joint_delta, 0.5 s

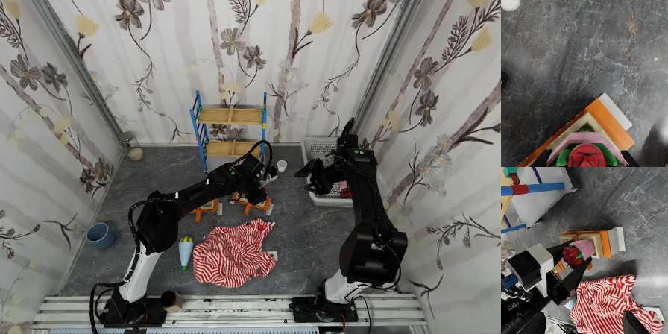R joints -9 92 90 -70 -38 31, 352 -251 233, 32 58 -75, -44 -61 -66, 52. L joints -45 130 112 -42 8 12, 385 -108 99, 27 -44 -86, -87 -50 -2, 49. Camera -123 -67 891, 63 0 -77, -1 -100 0

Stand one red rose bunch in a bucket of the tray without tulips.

R500500500500500500501 L499491497496499504488
